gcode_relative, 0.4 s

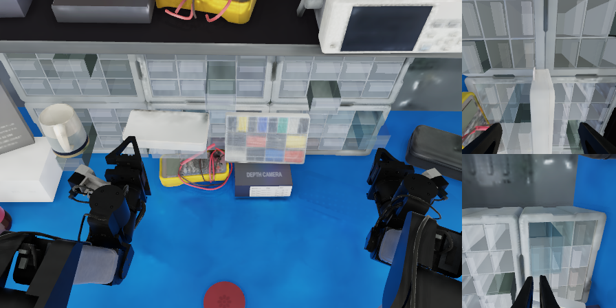R 389 -334 164, 99 -8 -10, -9 2 -100, 9. L 370 199 180, 100 -1 1, -1 0 100, 81. Camera -141 -2 820, 63 0 -78, 1 -100 1

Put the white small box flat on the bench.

T1 G91 G1 X9.8 Y-2.1 Z-3.8 A0.0 B0.0 C0.4 S8.5
T2 G91 G1 X21.2 Y7.2 Z5.0 A0.1 B-0.1 C0.7 S80.4
